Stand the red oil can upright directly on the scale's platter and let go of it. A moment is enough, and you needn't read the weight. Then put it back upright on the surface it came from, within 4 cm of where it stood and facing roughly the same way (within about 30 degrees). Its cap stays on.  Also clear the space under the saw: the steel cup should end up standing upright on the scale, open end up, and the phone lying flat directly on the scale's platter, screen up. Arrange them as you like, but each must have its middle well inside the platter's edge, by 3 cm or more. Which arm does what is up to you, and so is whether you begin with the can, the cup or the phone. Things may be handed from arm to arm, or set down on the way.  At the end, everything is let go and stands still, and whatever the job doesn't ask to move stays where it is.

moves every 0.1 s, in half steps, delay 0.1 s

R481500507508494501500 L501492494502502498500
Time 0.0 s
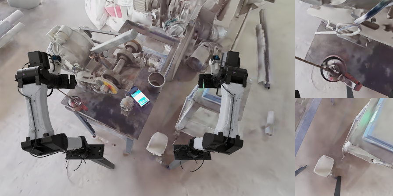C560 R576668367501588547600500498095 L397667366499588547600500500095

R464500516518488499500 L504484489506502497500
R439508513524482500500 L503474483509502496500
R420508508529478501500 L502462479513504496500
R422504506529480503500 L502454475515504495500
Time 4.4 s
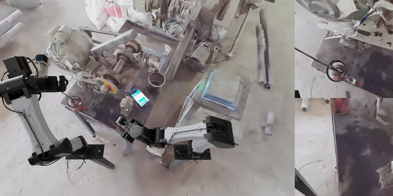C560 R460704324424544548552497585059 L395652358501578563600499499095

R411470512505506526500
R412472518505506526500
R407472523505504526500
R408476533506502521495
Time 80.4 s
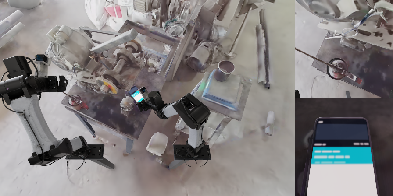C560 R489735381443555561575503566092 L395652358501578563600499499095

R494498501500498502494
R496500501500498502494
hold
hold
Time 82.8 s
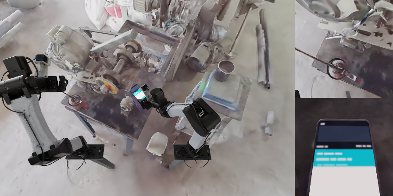C560 R492726379442556560574504567076 L395652358501578563600499499095

hold
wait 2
R525500504502510498490
R552502507499522496490
R579504508499532494490
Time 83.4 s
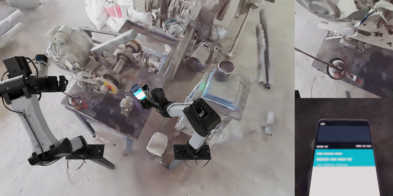C560 R494726379444556561575504566076 L395652358501578563600499499095

R593502510497538494490
R597504507495540495490
R600510505491542495490
R602512502491542494490
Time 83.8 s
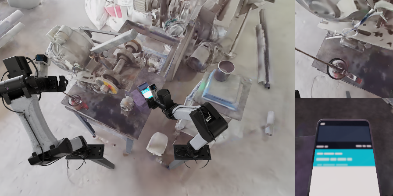C560 R508725381456556570585502552076 L395652358501578563600499499095

R597514499489540494490
R599516497489540494490
R601516496489540496490
R597518495489538496490
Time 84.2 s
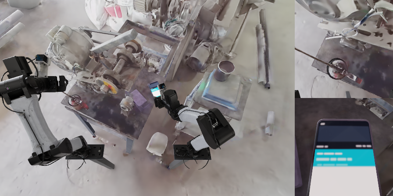C560 R520724381468557576593501538076 L395652358501578563600499499095

R597516497489540496490
R597514497489540496490
R593514496489538496490
R596514493489540496490
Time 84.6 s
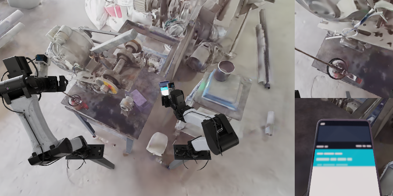C560 R534723382483558579598501520076 L395652358501578563600499499095

R598516493489540496490
R594516491489538496490
R596514493489540498490
R597512495491540497490
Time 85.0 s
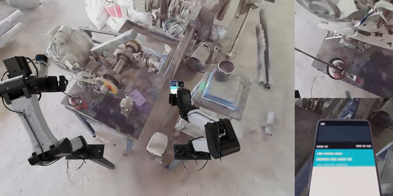C560 R550723383499560580600501500076 L395652358501578563600499499095

R591512496491538497490
R593510498493538497490
R593506500496536499490
R596502503496538499490
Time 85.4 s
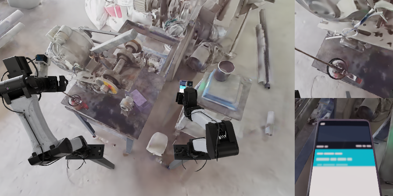C560 R564723383513561578598501483076 L395652358501578563600499499095

R597500507498538498490
R595500512498536498490
R596500515500536498490
R571498514500528498490
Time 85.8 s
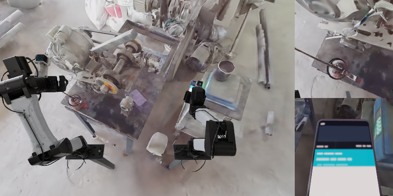C560 R577724383526561575595500468076 L395652358501578563600499499095

R570494516504526497490
R577490521506528497490
R592492524506532497490
R575490521506526497490
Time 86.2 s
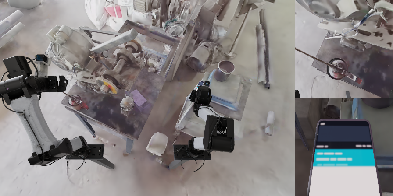C560 R590725384537562570589499454076 L395652358501578563600499499095

R575492519506526497490
R580494516506526497490
R593500520504530497490
R576498515504526497490
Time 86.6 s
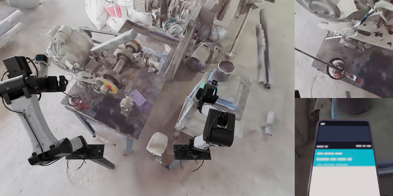C560 R600725385544561566584499445076 L395652358501578563600499499095

R574498515503524495490
R582500514503528495490
R590504515503530495490
R600504513503534495490
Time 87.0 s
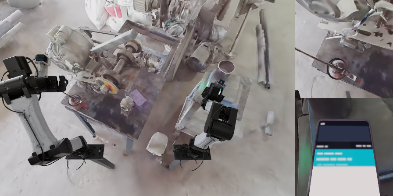C560 R613726386553560560576498435076 L395652358501578563600499499095

R601504510503534495490
R585502511504528497490
R583506520504528497490
R582512526504528497490
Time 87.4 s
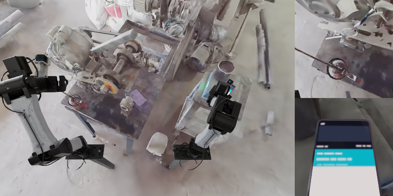C560 R626727387561559553567498426076 L395652358501578563600499499095

R570524542502524498490
R557532547502518498490
R535526534502514500490
R526524532502510500490
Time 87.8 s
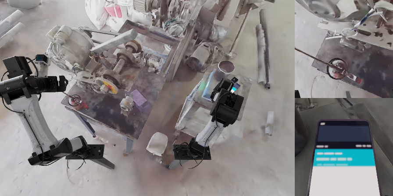C560 R635732394564559549562498422076 L395652358501578563600499499095

R520518533502510498490
R520518535504508497490
R515522530502508498490
R510524523502508498490
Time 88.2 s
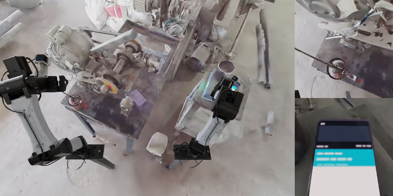C560 R637734398565558549561499421076 L395652358501578563600499499095

R509524519502508498490
R509520515502506498490
R508520511500506500490
R506518509500506500490
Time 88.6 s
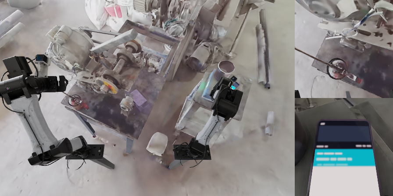C560 R637736399565558549561499421076 L395652358501578563600499499095

R505522507500506500490
R505524505498506500490
R505520505498506500490
R505518503498506500490
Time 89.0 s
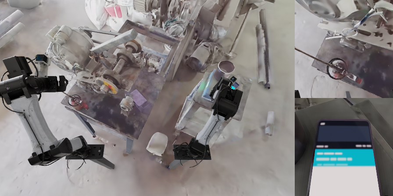C560 R637738400565558549561499421076 L395652358501578563600499499095

R505514505500506500490
R505512505500506500490
R505512505500506500490
R505514503500506500490
R505512503498506500490
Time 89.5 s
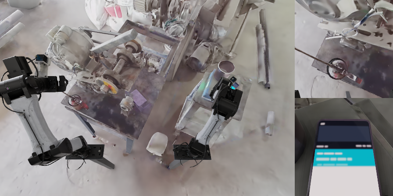C560 R637739400565558549561499420076 L395652358501578563600499499095

R502506502
hold
hold
R499502496
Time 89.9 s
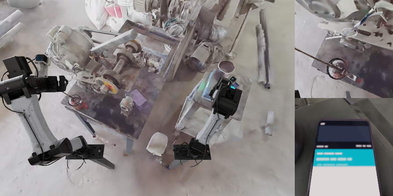C560 R638739401566558548559499419076 L395652358501578563600499499095

R499504496
R497504496
R497504496
hold
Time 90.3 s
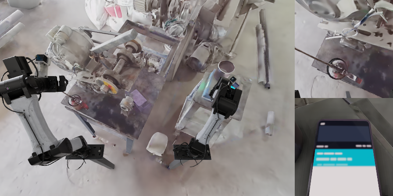C560 R638739400566558547559499419076 L395652358501578563600499499095

hold
hold
hold
hold
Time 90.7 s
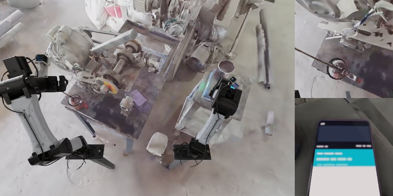C560 R638740400566559547559498419076 L395652358501578563600499499095

R500502500
R500506500
R500508498500500500519
R497510496498500500519
R494500491496500501518
R487496482491500504500
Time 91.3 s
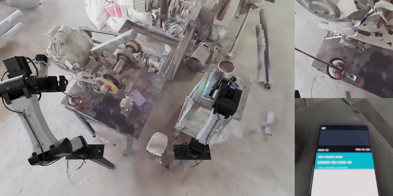C560 R638739400567558547558499419093 L395652358501578563600499499095

R477472474489500504500
R465446466491500504500
R454432455492500503500
R443440443492500503500
